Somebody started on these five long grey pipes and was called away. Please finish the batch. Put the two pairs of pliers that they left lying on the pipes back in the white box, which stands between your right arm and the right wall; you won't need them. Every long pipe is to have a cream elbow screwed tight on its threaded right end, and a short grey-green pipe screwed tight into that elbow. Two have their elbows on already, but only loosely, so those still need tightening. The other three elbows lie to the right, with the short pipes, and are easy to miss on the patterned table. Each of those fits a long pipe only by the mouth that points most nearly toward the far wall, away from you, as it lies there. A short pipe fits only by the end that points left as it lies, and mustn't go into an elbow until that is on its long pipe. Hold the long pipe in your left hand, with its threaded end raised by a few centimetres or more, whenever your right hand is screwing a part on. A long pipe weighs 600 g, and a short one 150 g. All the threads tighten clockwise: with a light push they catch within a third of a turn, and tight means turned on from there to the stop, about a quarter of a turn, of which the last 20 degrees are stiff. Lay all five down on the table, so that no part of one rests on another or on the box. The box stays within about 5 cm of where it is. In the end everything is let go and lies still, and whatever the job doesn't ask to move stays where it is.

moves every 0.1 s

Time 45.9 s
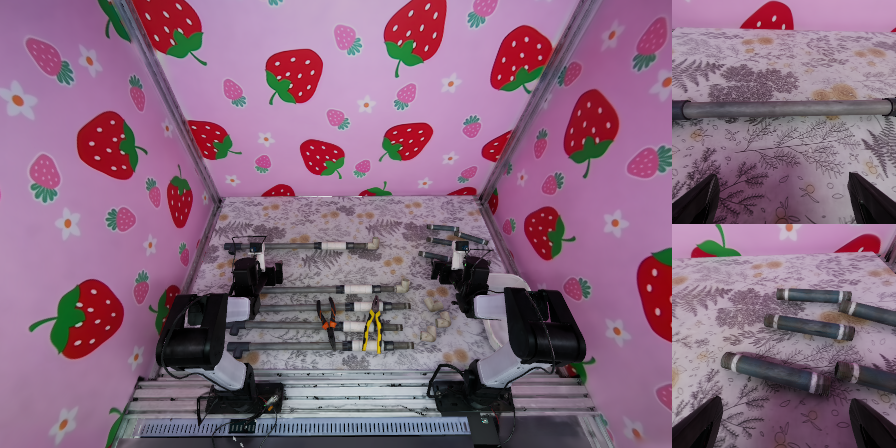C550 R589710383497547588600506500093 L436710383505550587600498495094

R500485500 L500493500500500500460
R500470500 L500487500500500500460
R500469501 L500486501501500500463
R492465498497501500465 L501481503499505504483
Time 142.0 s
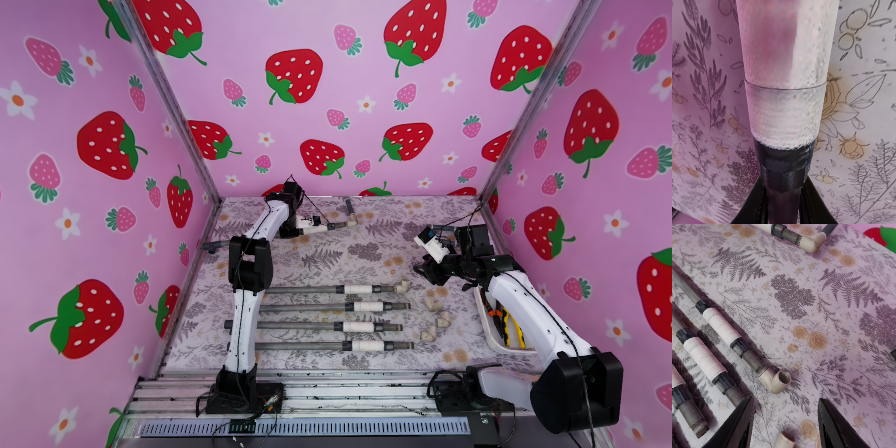C550 R557682362451572550571501570048 L450715418486596526518528406021

L500517502
L501508507505499499490
L501502507505499499490
L500503503503499499490
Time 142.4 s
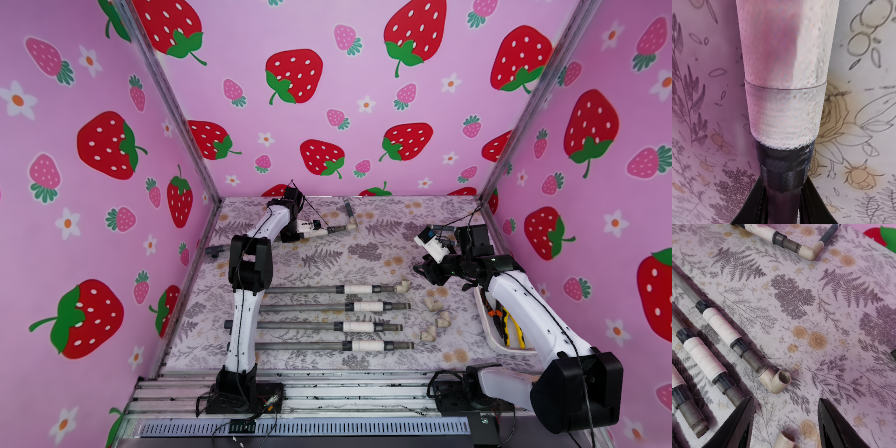C550 R557682362451572550571501570048 L450722418487595527519529406021

L500505500
L500505498
L500505498
L499505498
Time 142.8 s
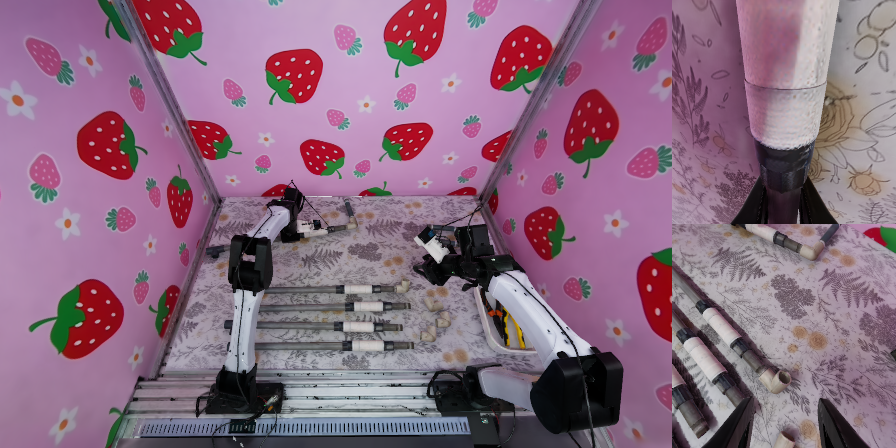C550 R557682362451572550571501570048 L450722419487595528519530407021

L499505498500500500515
L499505497500500500515
L499505497499500500514
L498513490495500501500
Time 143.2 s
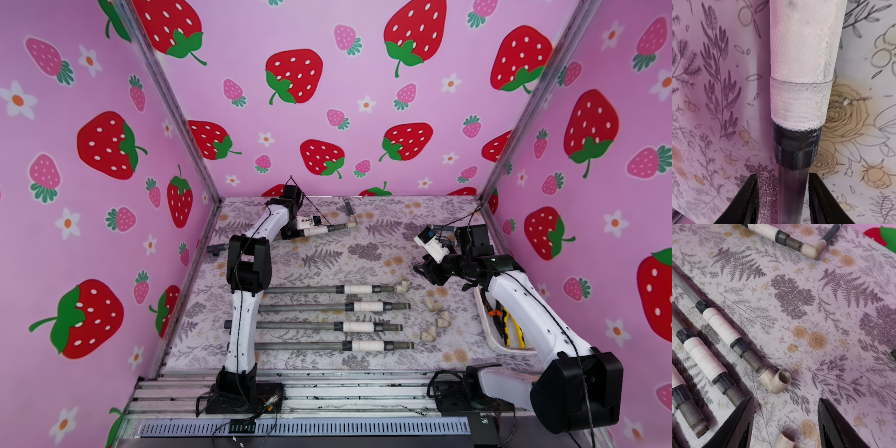C550 R557682362451572550571501570048 L451718421488593534520536409036

L498519488493500501500
L497520487493500501500
L497519487493500501500
L497517488493500502500
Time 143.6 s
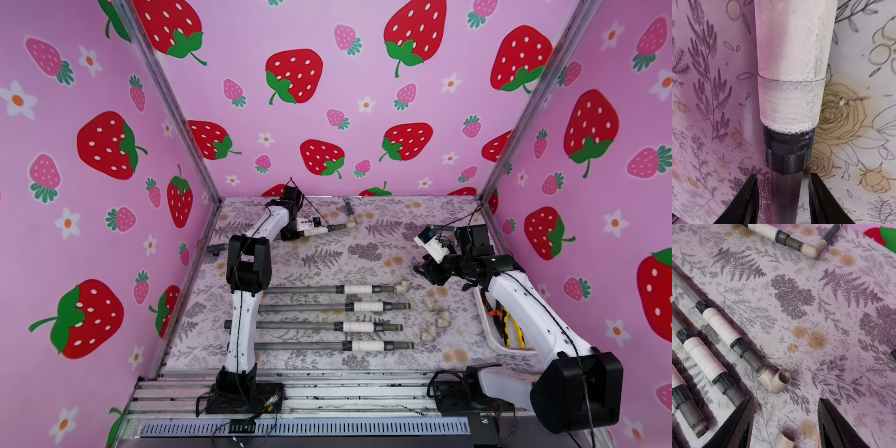C550 R557682362451572550571501570048 L450720420488594533520535408036

L500495487494500501500
L503476483495500501500
L512472474494502500500
L521467468495504498500
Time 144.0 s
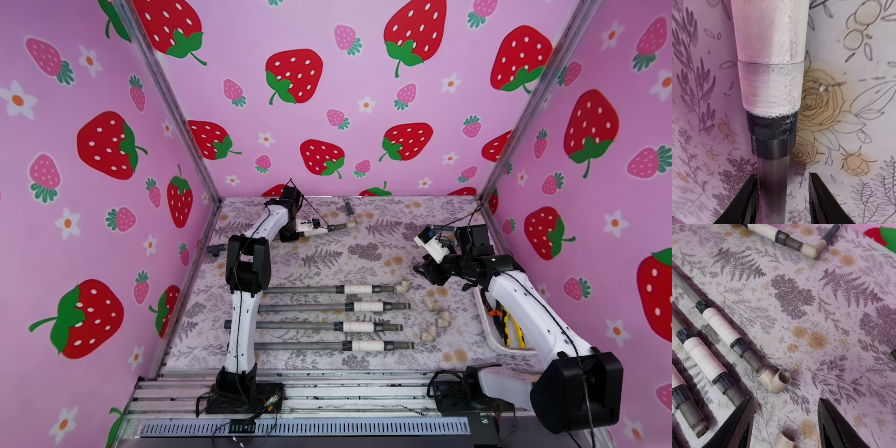C550 R557682362451572550571501570048 L450718416487595528520530407036

L527469462494506497500
L532480458492507496500
L534492456490507496500
L534500454489506496500
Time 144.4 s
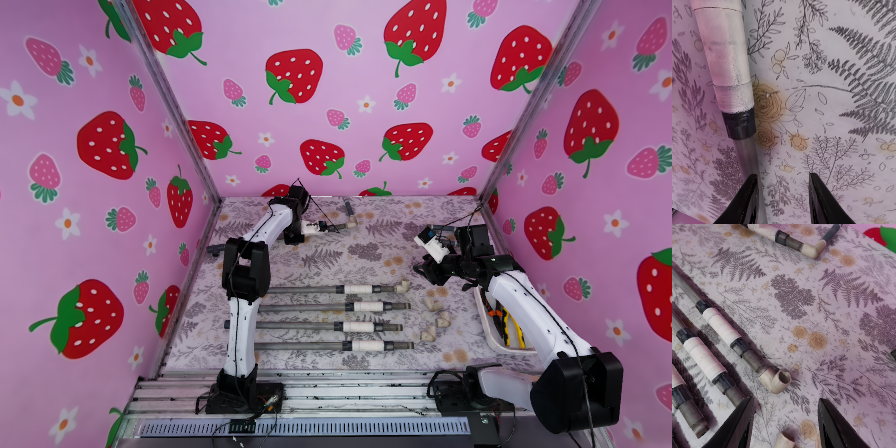C550 R557682362451572550571501570048 L458711406490596524515526405036

L525500464491505496500
L526496465492505496500
L526494465493505496500
L530495458492505496500
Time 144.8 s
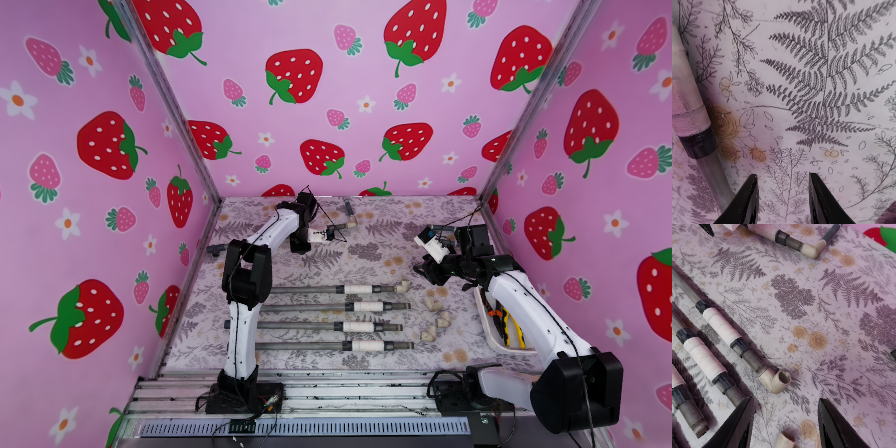C550 R557682362451572549571501570048 L465712396493598518511519402036

L525495466493504496500
L526496464492505496500
L525497462492505497500
L527499455490505497500
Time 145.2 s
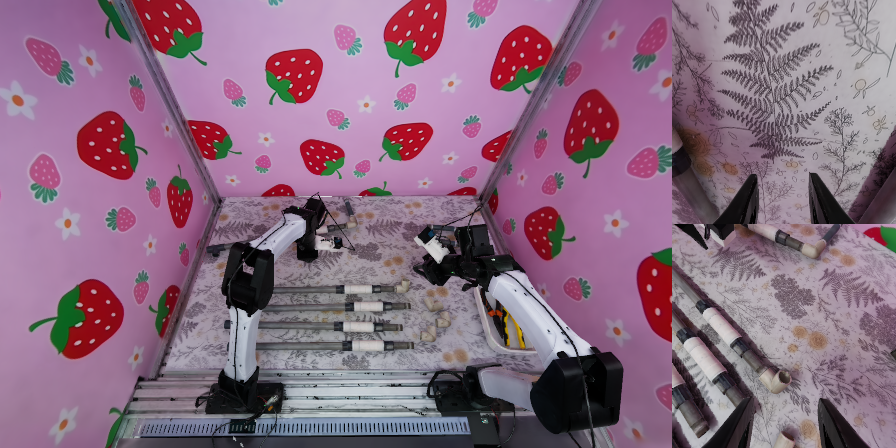C550 R557682362451572549571501570048 L472712387495599513507514401036

L522497464492504497500
L523498463492504497500
L522499461491504498500
L522500458490504498500
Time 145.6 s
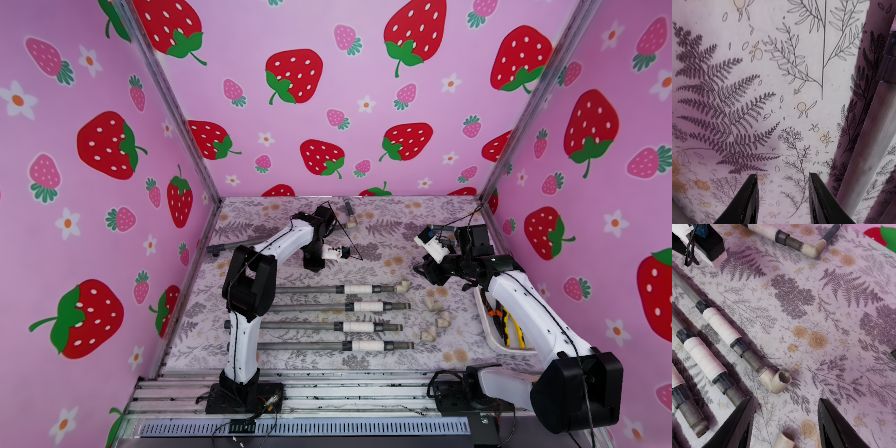C550 R557682362451572549571501570048 L478713378497600508503508400036

L521499463492504498500
L517501467493503498500
L513502472495501499500
L511502475496500499500
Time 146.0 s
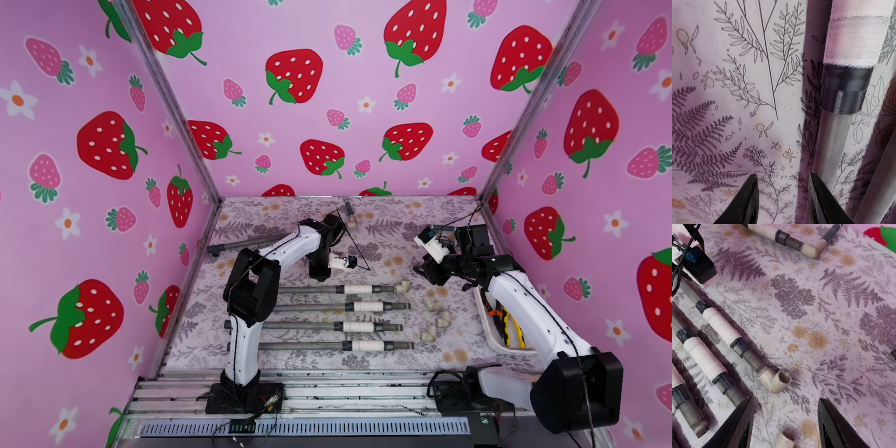C550 R557682362451572549571501570048 L482714370497600503501503400036

L512502478497501498500
L511500482
L510499485
L510499486
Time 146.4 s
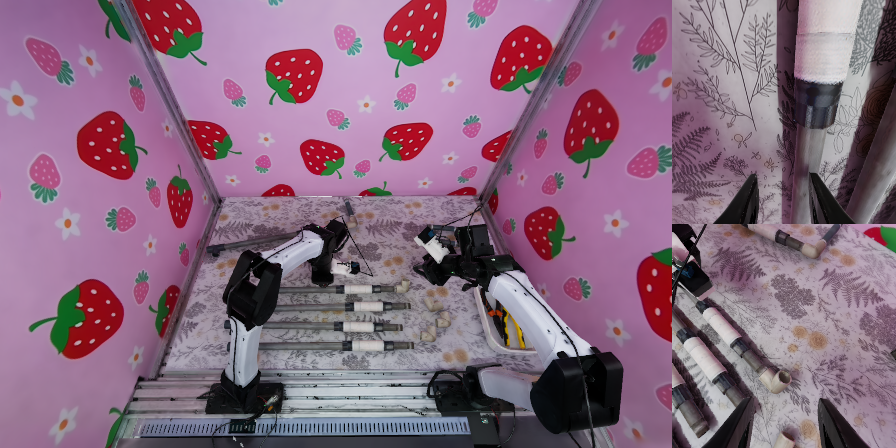C550 R557682362451572549571501570048 L484715366497600502501502400036

L510500486
L510500485
L508499487
L506498489
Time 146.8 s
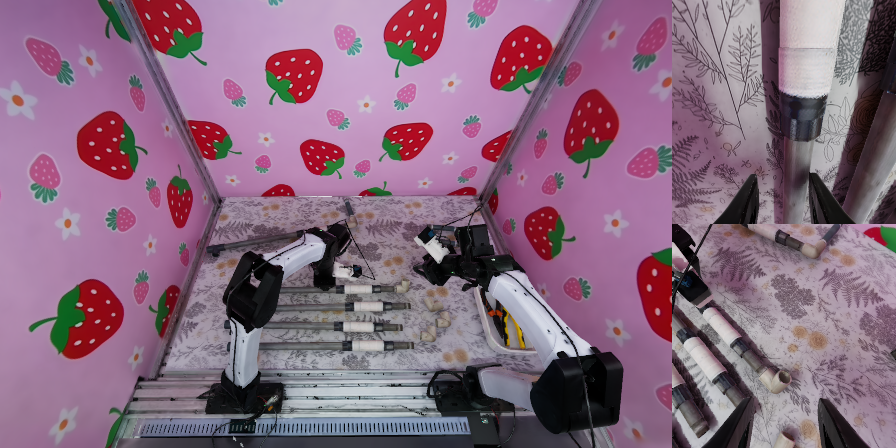C550 R557682362451572549571501570048 L486716364497600502501502400036

L505497492
L505497492
L505497492
L504497492
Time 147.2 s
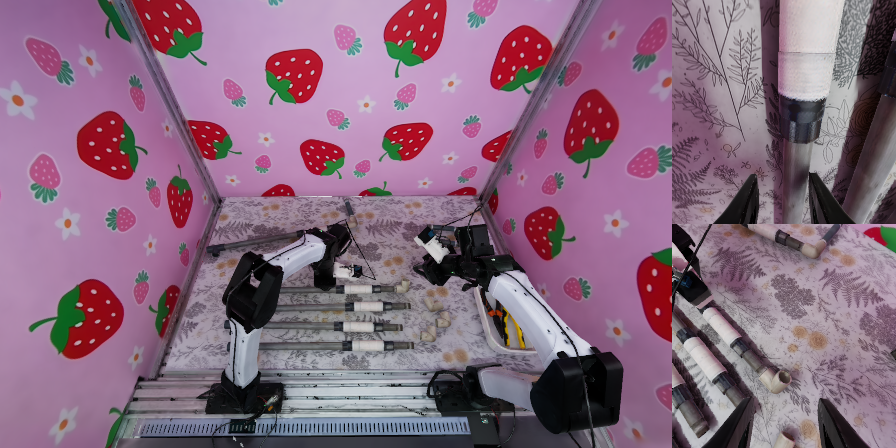C550 R557682362451572549571501570048 L486716364498600503501503400036

L503497492
L502498495
L501499496
L499500497
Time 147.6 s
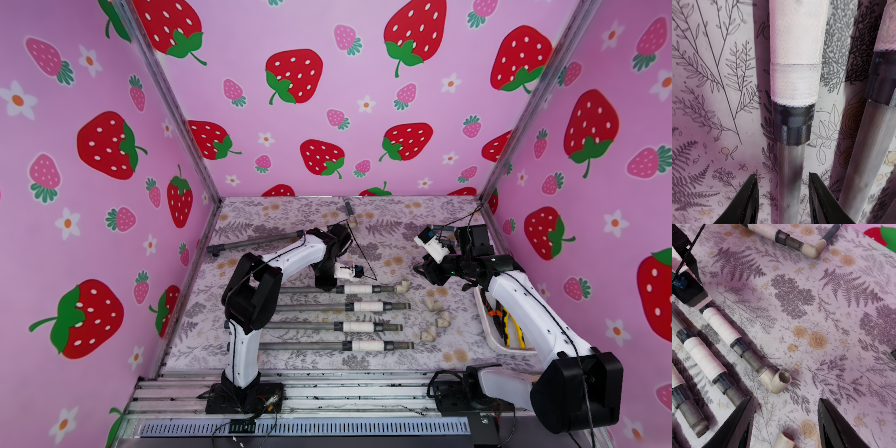C550 R557682362451572549571501570048 L488716363499600502500502400036

L499500498
hold
hold
hold
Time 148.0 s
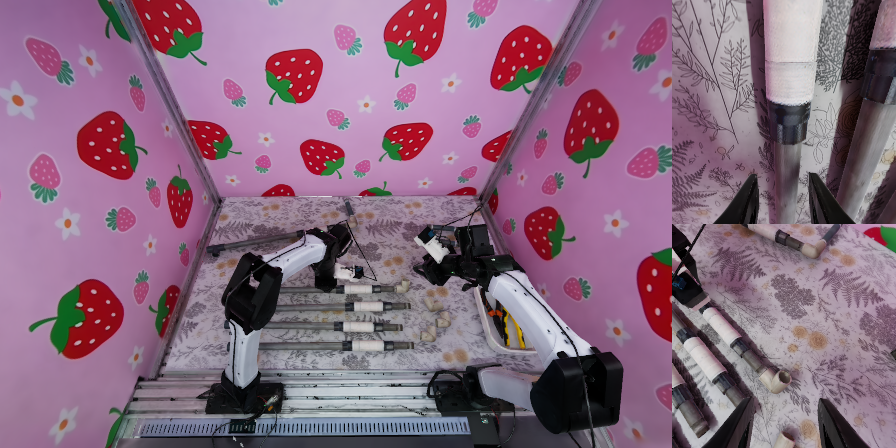C550 R557682362451572549571501570048 L487716362499600501500501400036

hold
hold
L500513500
L501526499
L501528499
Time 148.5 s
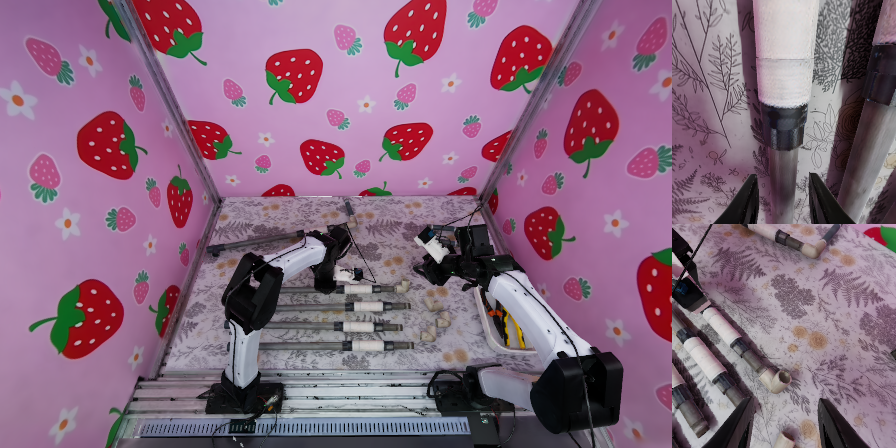C550 R557682362451572549571501570048 L487718361499600501500501400036

L502523502
L504519505
L503519505
L501520502
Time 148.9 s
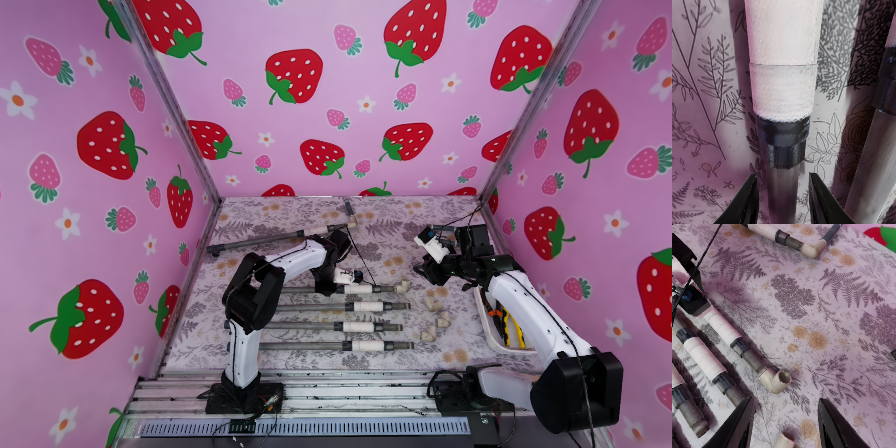C550 R557682362451572549571501570048 L487721361500600502500502400036

L500521501
L500518501
L500516501
L500514501499500502464
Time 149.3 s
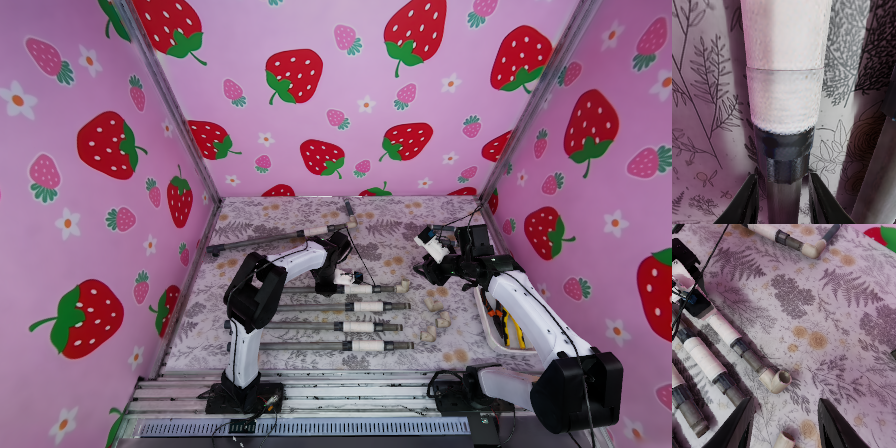C550 R557682362451572549571501570048 L487723361500600502500502400028

L499513500499500502464
L499513500499500502480
L499513500499500502480
L499513500499500502480
R500498501 L499497500
R500495502500499500500 L499482500
R500493503500498500500 L499468500
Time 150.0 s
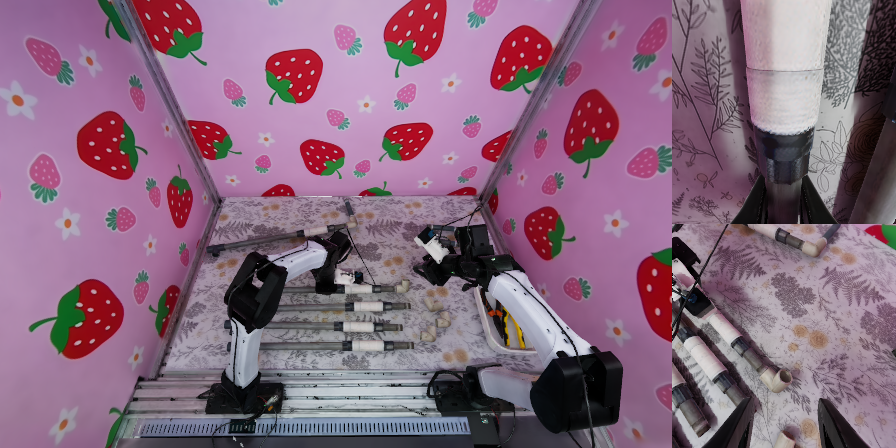C550 R557683362451572549571501570048 L488723361500600501500501400021

R500487505501496500500 L498455504
R498480507502495500500 L496443508
R497474508503493500500 L492441522509504498490
R495472508503493501500 L487444531516508496490
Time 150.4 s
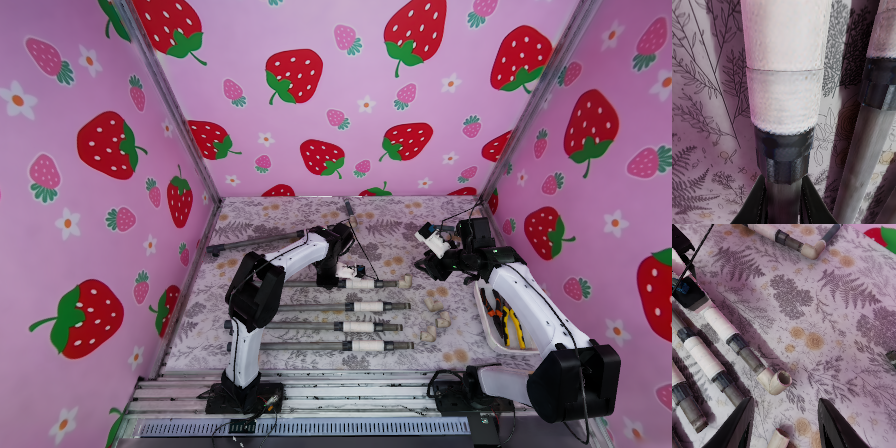C550 R558679364451573547570501572048 L488715363499600500498500400021

R496471508502492501500 L480450537521512495490
R496470507501492501500 L479447545526514493490
R495467508501492501500 L480446550530516492490
R494465507501492501500 L483448553532517492490
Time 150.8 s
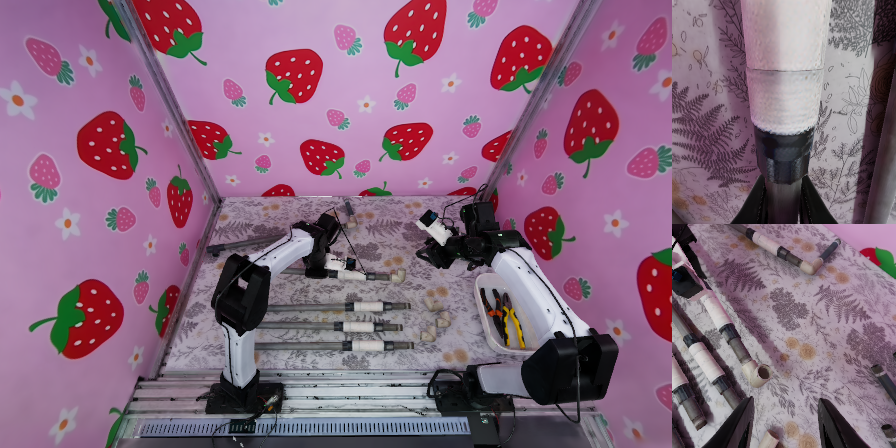C550 R558670368448572546566499575048 L482709371505599512488513402021

R489465506501492501500 L485451555533518492490
R484465506500493501500 L486451557534518492490
R473482498499493501500 L487449559535518491490
R463498490499492501500 L489446561537518490490
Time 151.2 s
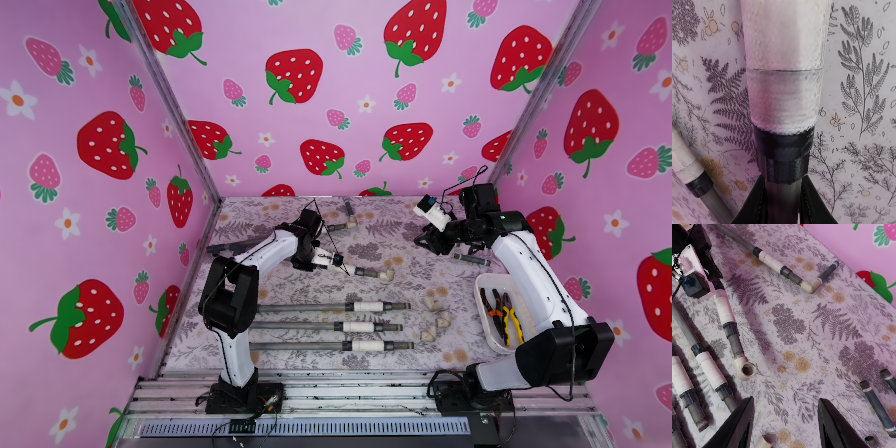C550 R555661372446571545562498578048 L475709380511596525476527407021

R471506488498495501500 L497445550533514491490
R475514489499497501500 L499442550534514490490
R477516491 L500439552535515490490
R482510494503500501500 L503439546532513490490
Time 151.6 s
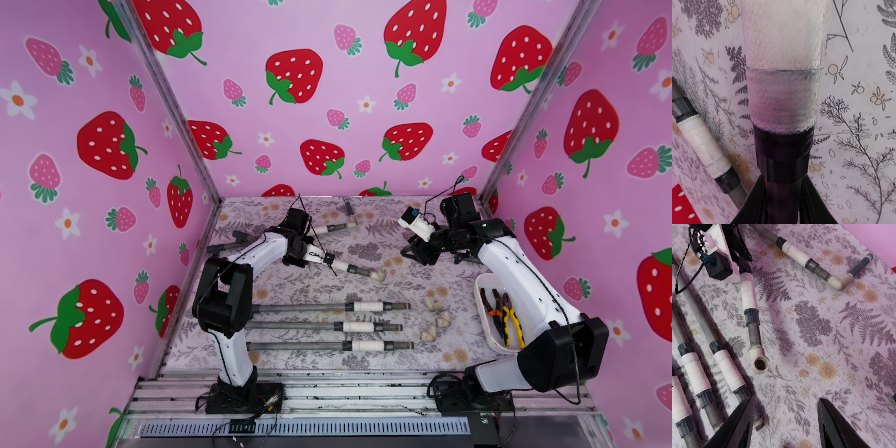C550 R544670366443574536556503583048 L471709389521591537467542415021

R487499498504500501500 L503439540528508492490
R493490505506501502500 L505439536526506493490
R486500500506501501500 L502439540529508492490
R478510495505499501500 L499438545532510491490
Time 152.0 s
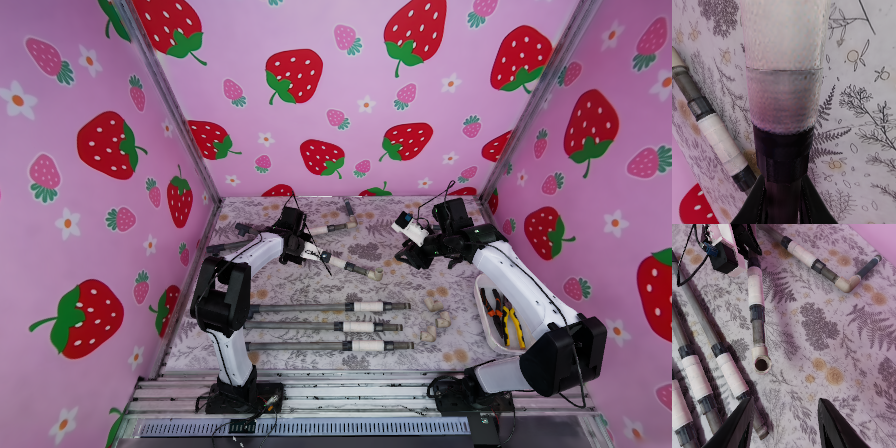C550 R541672365443574536555502583048 L470708393526587541464548420021

R481508495504499501500 L498439543531508491490
R483505498504500502500 L498438544531508492490
R490496504506502502500 L503438538529507493490
R488501505505502502500 L507439534526507493490
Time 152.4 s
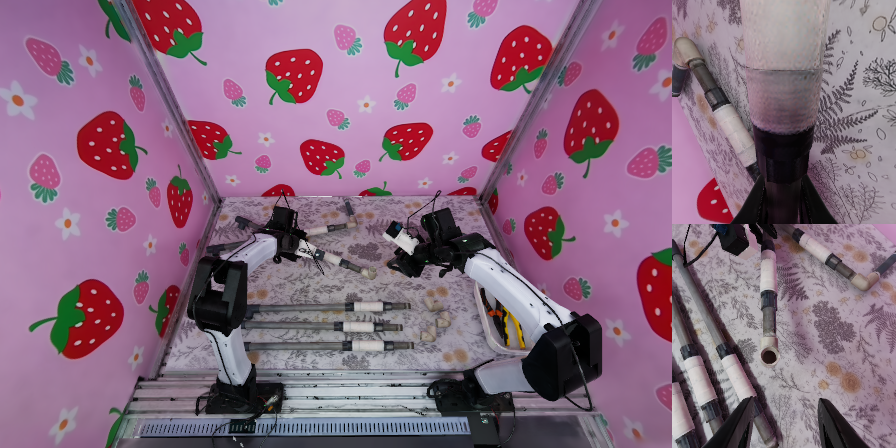C550 R536677363443574535554502584048 L468707397530583547462556426021

R486502505505501502500 L507441530524505494490
R485503506504501502500 L506443528523504495490
R486503506504501502500 L505443528522503495490
R488503507503501502500 L505443528522503495490
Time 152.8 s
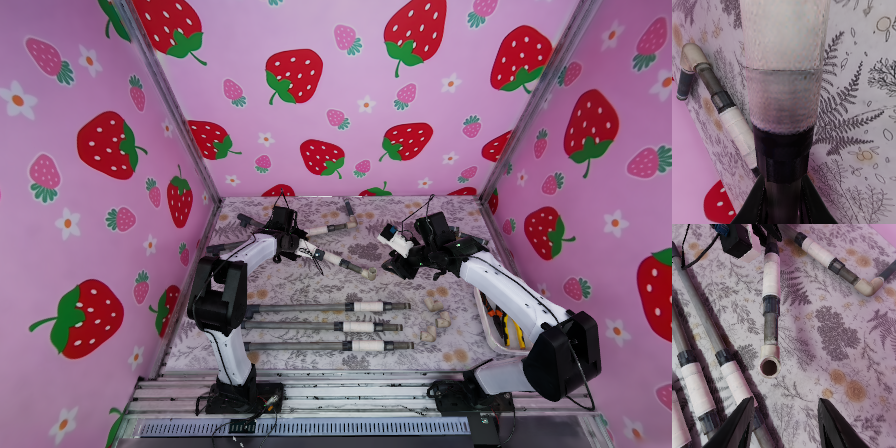C550 R533679363442573536553500585048 L468706398532582548461557428021

R489505506502501501500 L504445527521502495490
R490505506 L504448525520501496490
R490505505 L504456523517501496490
R490505504 L504468519513500497490
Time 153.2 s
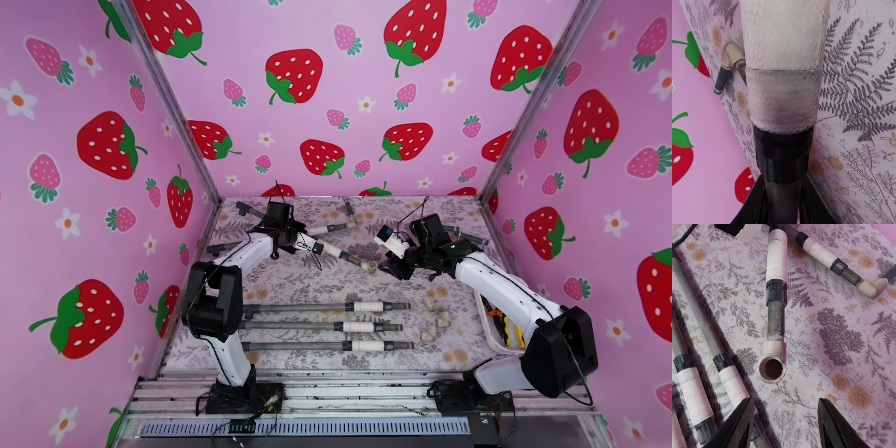C550 R530682364442573536553500585048 L469696402536574557462568437021

R491503504 L503483513508500498490
R493501504 L501495506503500499490
R495499504 L500502501
R496499504 L500503500
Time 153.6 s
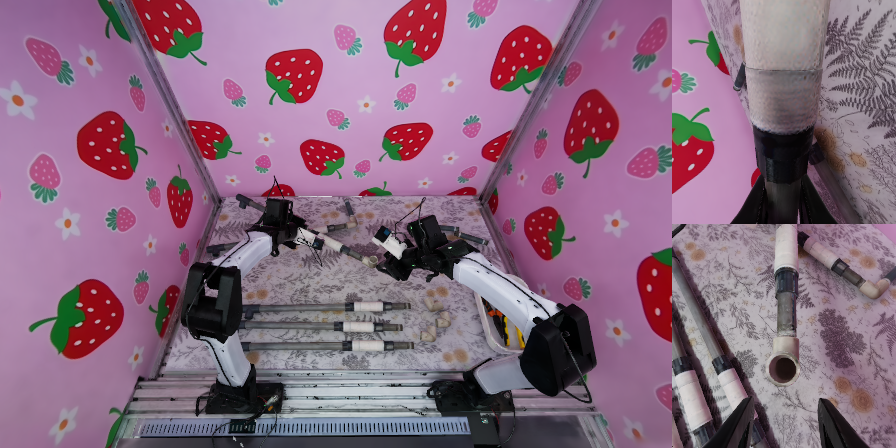C550 R529682364442573537554500584048 L470692404537570561463571441021

R496499503 L500503500
R496499503 L500503500
R497500502 L500503500
R498500501 L500503500
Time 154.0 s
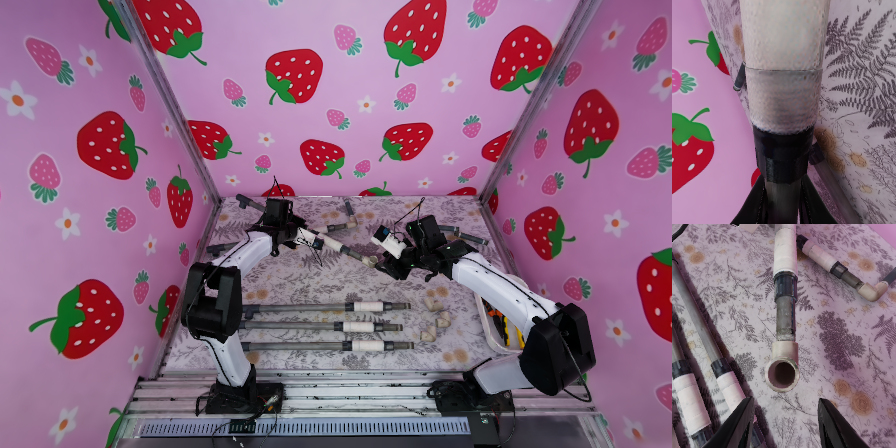C550 R529682365442572538554500584048 L470692404537570561463571441021

L500503500
L500503500
L500503500
L500503500
L500503500
L500502500
R492511505505499497500 L500502500
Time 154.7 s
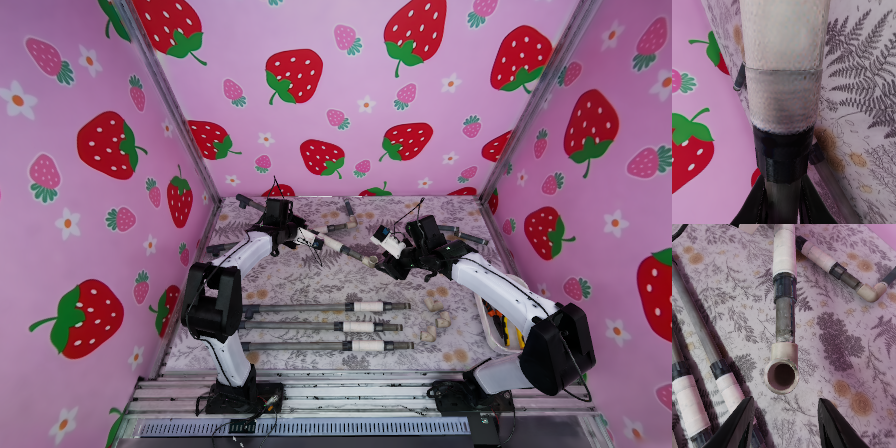C550 R528682365442572538554499584048 L470692404537570561463571441021

R485521510510498495500
R481526513512498493500 L500501500
R487516515511499495500
R493502516510500498500
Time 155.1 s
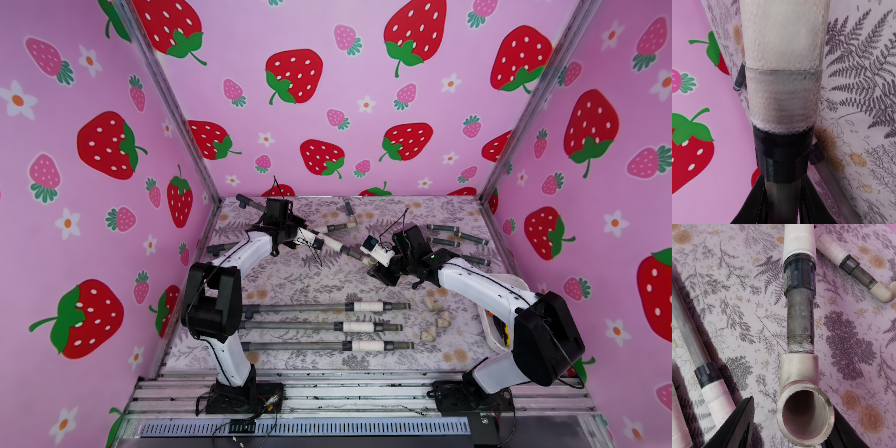C550 R523691366445573541552492585048 L470692404537570561462572441021

R497494514508501500500
R497496510506500500500
R498499506503499499500
R499500504 L500502499
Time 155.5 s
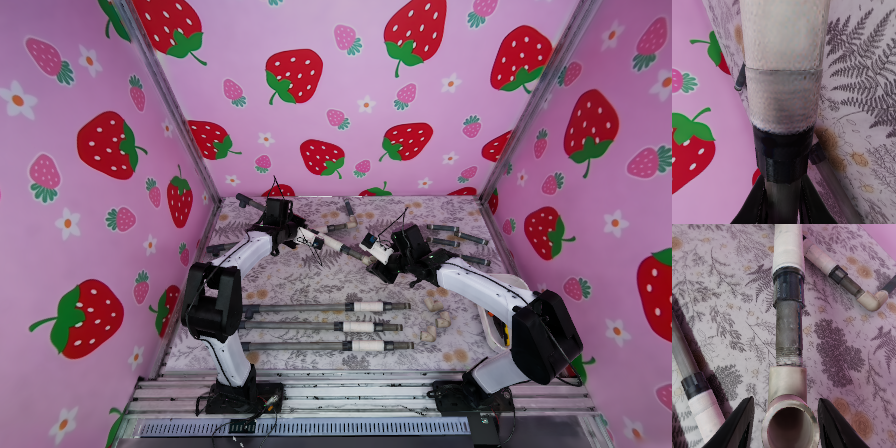C550 R523691368446571544553488584048 L470692404537570561462572441021

R499499503502499499460 L500502499
R499497503502499499460 L500502499
R499497502502499500471
R499496502502499500474
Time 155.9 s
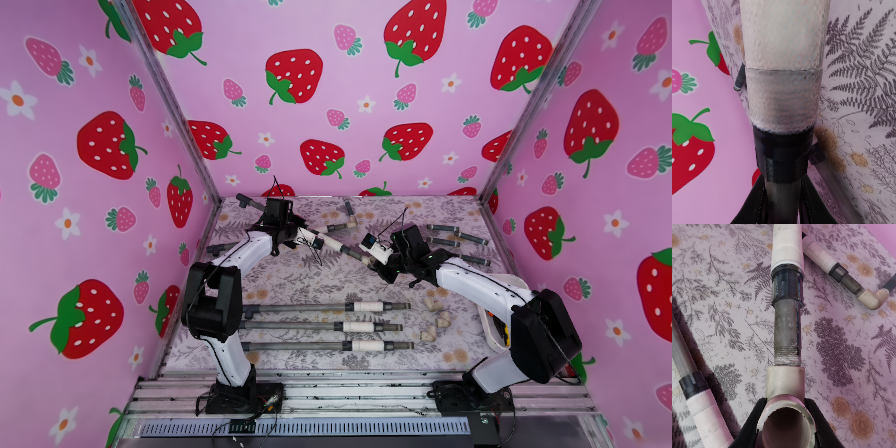C550 R523691368446572544553488584027 L470692404537570561462572441021

R499496502502499500474
R499497502502499500474
R499497502496499504490 L500501500504499498490
R499497502489499508490 L500500500508499495490
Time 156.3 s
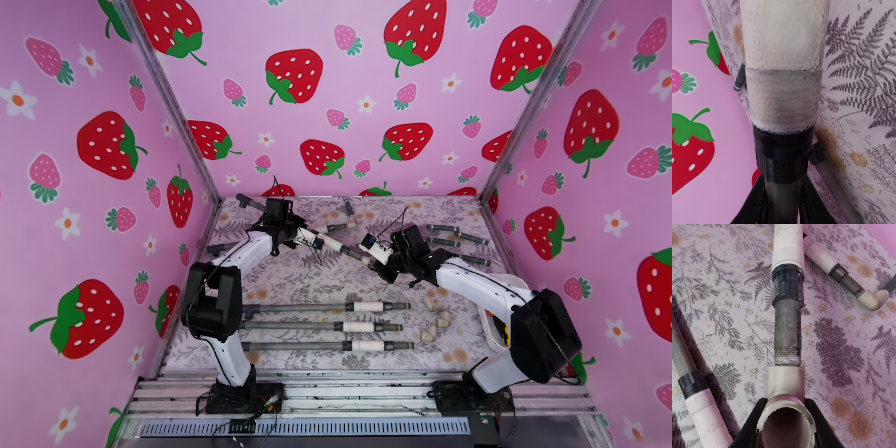C550 R523691369446572544553488584027 L470692405537569562463572442021

R498497501483499512490 L500500500512500492490
R497495498479498514490 L500498499515500491490
R497492497478499516490 L501491499518501491490
R496488498478500518490 L501482501521501491490
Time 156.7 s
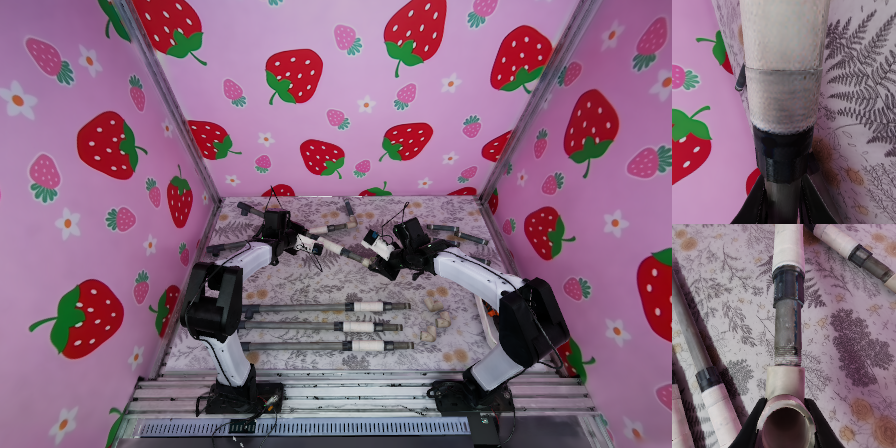C550 R523694369440574529551507586027 L470698404541562566470578445021

R496485499477501519490 L501476503524501491490
R496484499476502520490 L501475504525501491490
R496484498475502520490 L501474503525501491490
R496483497474503521490 L501474503525502491490
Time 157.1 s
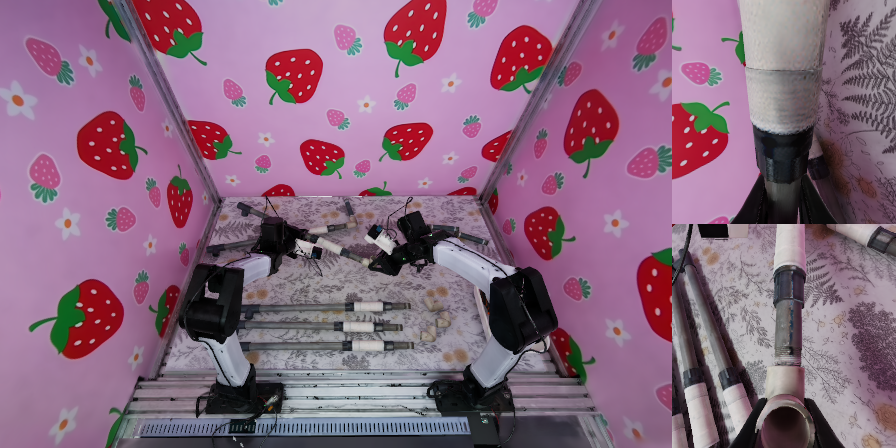C550 R523695369433572517548525584027 L469698404545551573476586455021

R496483497473503521490 L502473503525502490490
R496484497472504521490 L502475502525502489490
R497485496477504517490 L503479501521502491490
R498486494481504513490 L504482500516502494490
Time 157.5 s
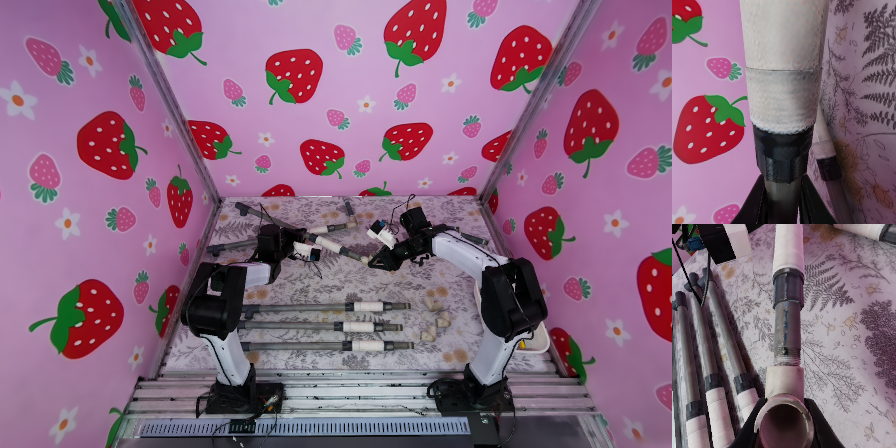C550 R523694371425566508545541579027 L468697405546538580483592466022

R498484491482504512490 L506476499515503496490
R498482491484503512490 L506472500516504497490
R497483490484503512521 L505472500515504497490
R497485489483503512521 L505473500515504498490
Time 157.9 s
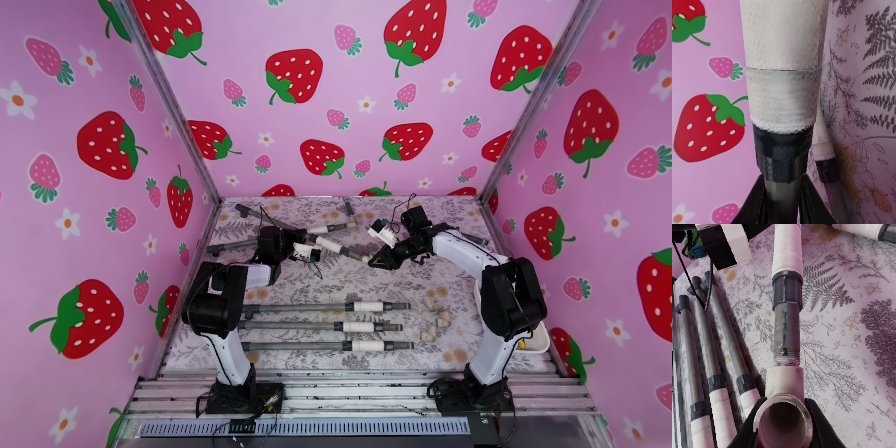C550 R523693371423563506545548576036 L469697405548535580486594468022

R497486489484503511519 L505474500514504498490
R496493493493500505500 L502479501511501499490
R496499495 L499485502508499500490
R497502499 L498489502505498500490
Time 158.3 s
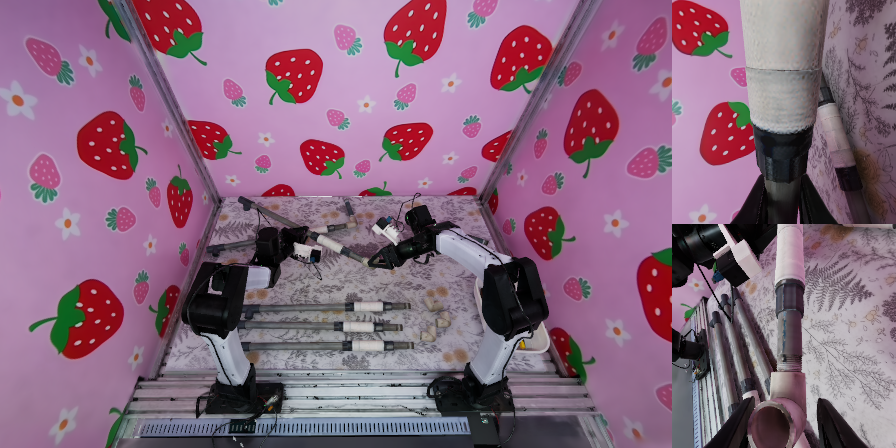C550 R523690369418557501542561567046 L471693405552527581486596477022

R499503501503499498500 L497493502503498500490
R504500501503499498500 L497495502
R508497501503499498500 L497498501
R512495502503499498500 L497499501
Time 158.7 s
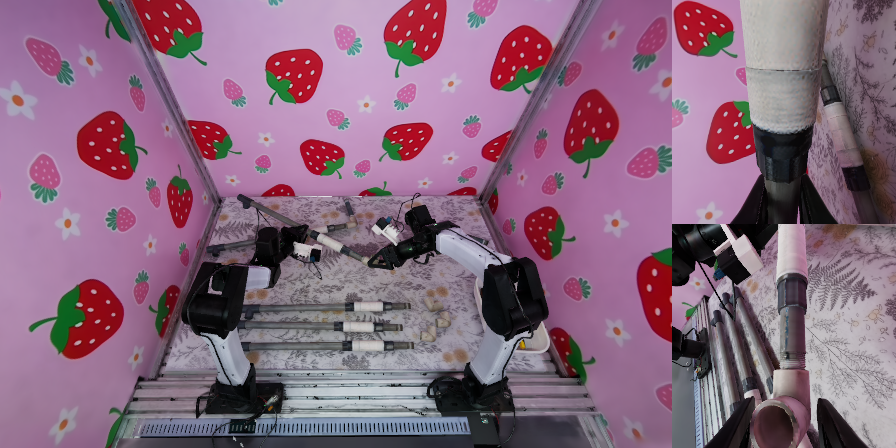C550 R523689368418557500542561567046 L471692405552525582486597479022

R512494501503499498500 L498499501
R513494501503499499500 L498499501
R512494500503499499500
R512493500503499499500
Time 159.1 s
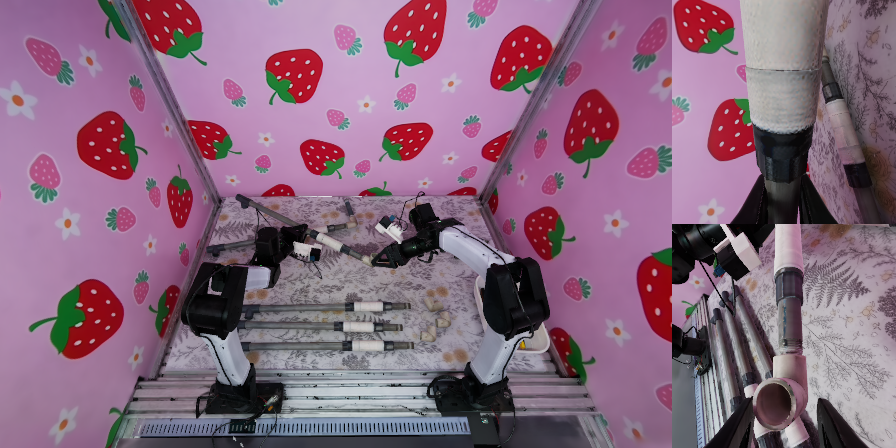C550 R526688368418558500543560567046 L470691405550525583486597480022

R511492500504499500500
R509493500504499500500
R506494499504499500500
R504494499504499500500
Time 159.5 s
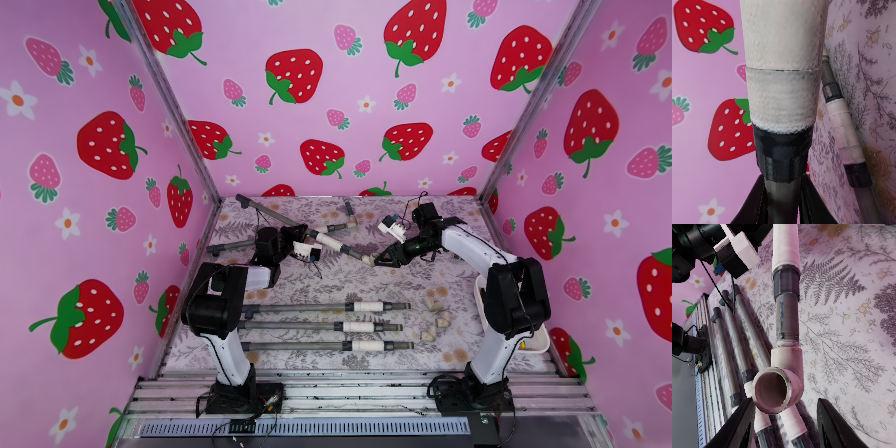C550 R527688368418558500543561567046 L470691405550525583486597480022

R503494500504499500500
R503494500504499500500
R503494500504499500500
R503494501504500500500
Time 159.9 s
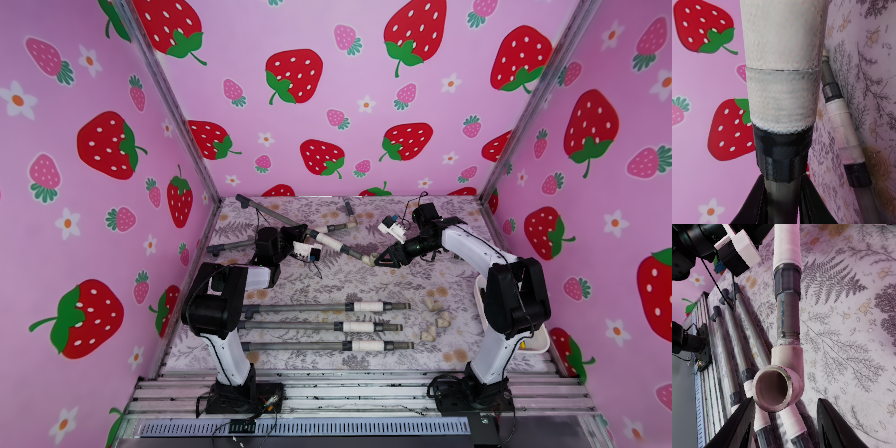C550 R528688368419558499542560568046 L470691405550525583486597480022

R503494501503500500500
R502495501
R501497500
hold
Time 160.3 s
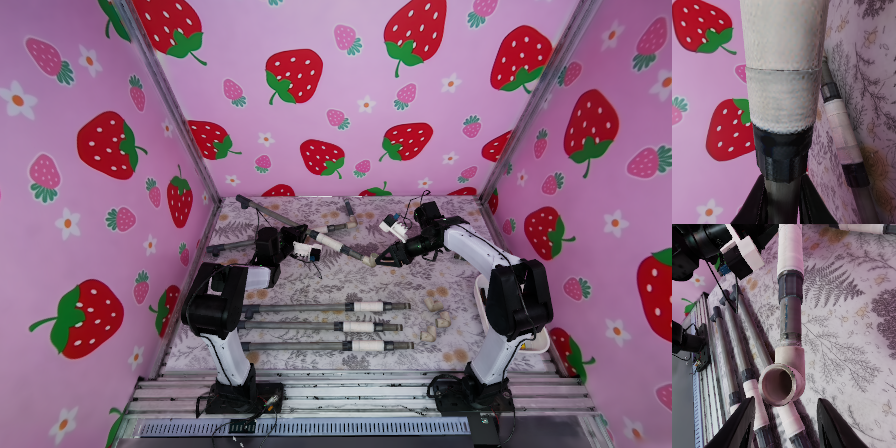C550 R528686368418558501542558570046 L470692405550525583486597479022

hold
hold
R513496504497508500490 L498497506502500499490
R526492508494515500490 L496496513503500497490
R536496515490522500494 L495495519505500496490
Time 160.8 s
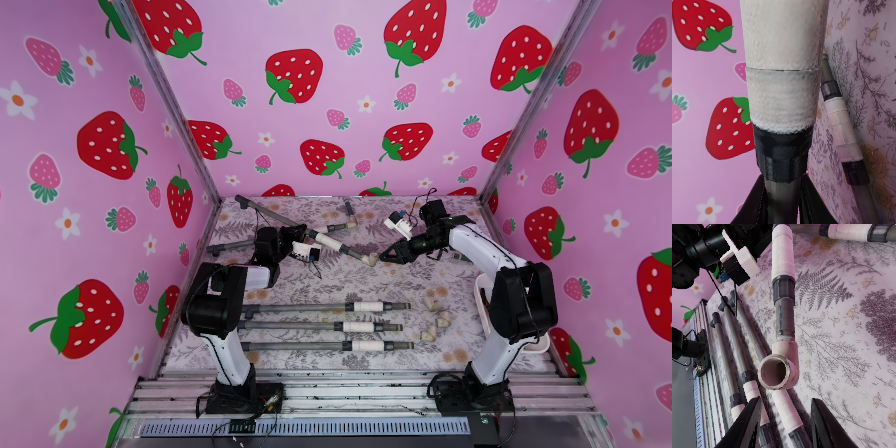C550 R531684370418557504545559568038 L469692405550525583486597479022

R539505519487524499500 L495493524507501494490
R536517521484525499500 L496494526508502493490
R535523523484525499500 L498495524508503493490
R534525525484526499500 L499494523508503493490
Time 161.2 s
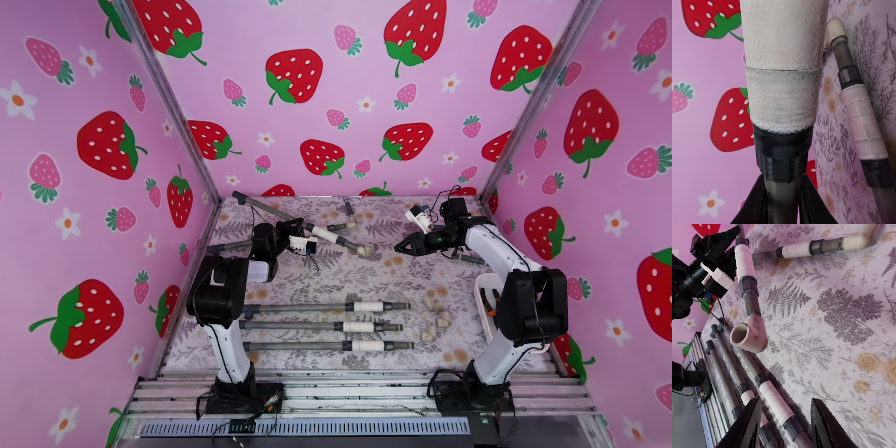C550 R545683377421557520559566547038 L466690413550519585492598483021

R534524527485527499500 L499492523509503493490
R534525528485527499500 L499490523509503493490
R534527528484527499500 L498491523509503493490
R534529528484527499500 L497492523509502493490
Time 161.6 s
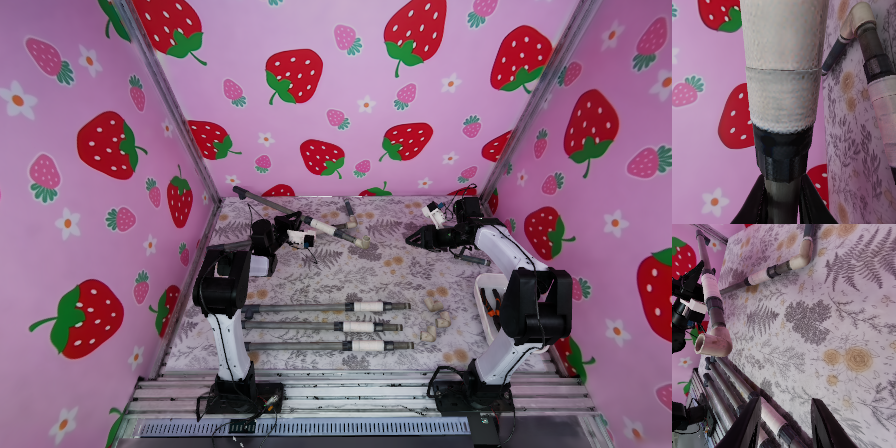C550 R555685384427560533568570523038 L464688419551510585497599489021

R534531528483528499500 L497493522509502493490
R533530529483528499500 L499496516507502495490
R534528530484529499500 L501497509505502496490
R534526531485529499500 L502498505504502498490
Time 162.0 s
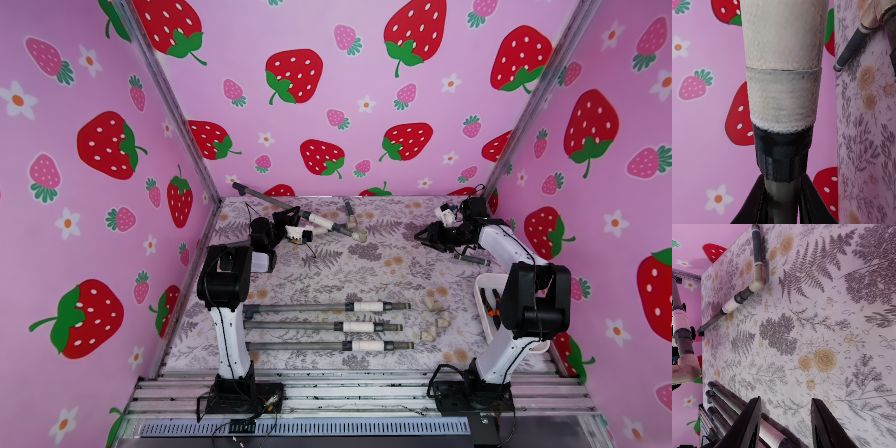C550 R564690391436565541570571496038 L463687423552505585501600494022

R534523533487529499500 L503499504503502498490
R534521533487529499500 L503501504503502499490
R534522533487529499500 L502501504503501499490
R534522532487530498500 L501502503
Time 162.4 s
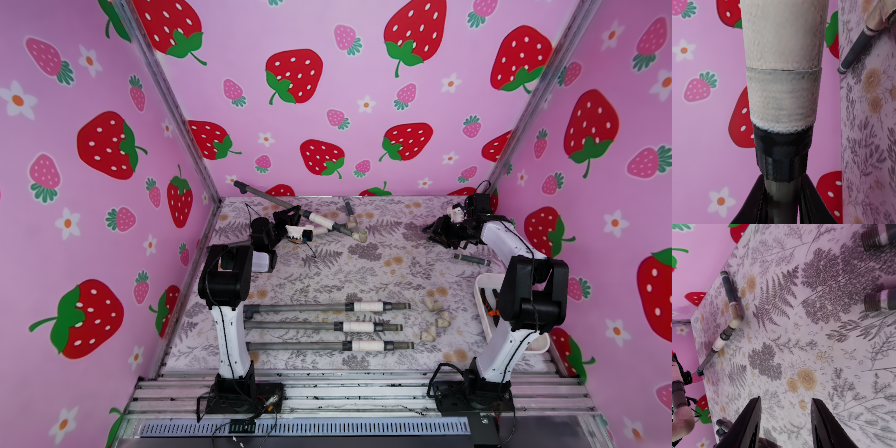C550 R573693399448570548566570470038 L464687424553502585502600496022

R534523531487530498500 L501502502
R534523530487530498500
R534524529487531499500
R534525527486531499500
